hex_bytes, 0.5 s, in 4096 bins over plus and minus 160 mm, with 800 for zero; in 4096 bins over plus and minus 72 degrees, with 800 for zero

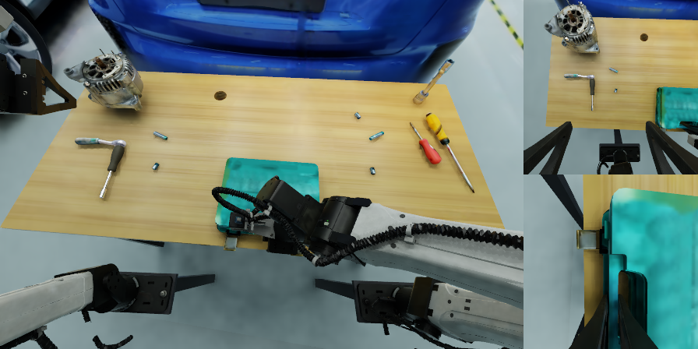R 3 510 89, -43 90 11, 9 -8 99, 14. L -349 238 237, 3 88 47, 100 -1 -4, 94. Camera 548, -1 91 42, 100 1 0

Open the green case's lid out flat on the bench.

85B80264A86E7D4811FCA800800800800800800000
